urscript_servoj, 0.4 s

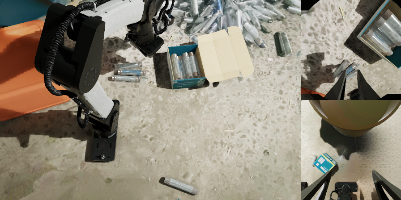R joints -12 78 97 -84 -6 -12, 277 -273 307, 44 0 -90, 1 -100 0, 94. L joints 65 84 56 -53 2 18, 125 478 91, 11 13 -99, 72 -69 -1, 25. Camera 145 1 750, -1 42 -91, 100 3 0
servoj([-0.2138, 1.3595, 1.6973, -1.4635, -0.0972, -0.2055]) # right
rq_move(0) # right
servoj([1.1310, 1.4732, 0.9828, -0.9204, 0.0424, 0.3220]) # left
rq_move(187) # left

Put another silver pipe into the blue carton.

servoj([1.3802, 1.4745, 0.9184, -0.9145, 0.1844, 1.0186]) # left
rq_move(188) # left
